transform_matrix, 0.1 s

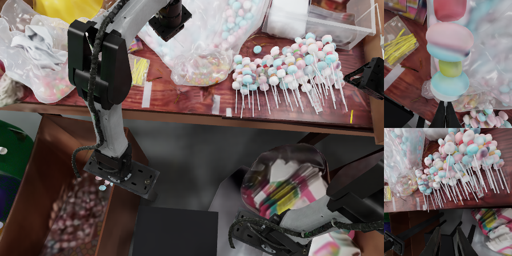R 391 -244 241, 34 46 -82, 16 -89 -43, 22. L 399 242 160, 19 14 -97, 90 -41 11, 3. Camera -65 -25 814, 32 14 -94, 40 -92 0
right matrix: 0.927 0.156 0.340 0.391 -0.018 -0.889 0.457 -0.244 0.374 -0.430 -0.821 0.241; gripper: 0.022
left matrix: 0.387 0.903 0.186 0.399 0.898 -0.415 0.145 0.242 0.208 0.111 -0.972 0.160; gripper: 0.003

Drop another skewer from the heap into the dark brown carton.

right matrix: 0.927 0.158 0.340 0.391 -0.017 -0.889 0.458 -0.244 0.375 -0.430 -0.821 0.241
left matrix: 0.092 0.987 0.130 0.346 0.978 -0.114 0.175 0.340 0.188 0.111 -0.976 0.170; gripper: 0.001
